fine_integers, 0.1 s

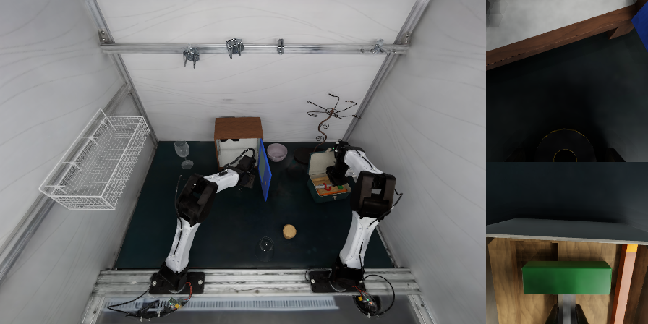R 415 -401 59, 4 -14 -99, -98 -22 -1, 12. L 466 38 14, 49 -17 -86, -31 -95 1, 61. Camera -130 65 883, 64 -1 -77, -1 -100 1
41515,-40111,5924,23777,-19094,1805,1169,46632,3805,1433,29059,-4626,8086,6086

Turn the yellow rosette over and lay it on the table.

41515,-40111,5924,23777,-19094,1805,208,46625,3810,1433,29061,-4627,8082,6036
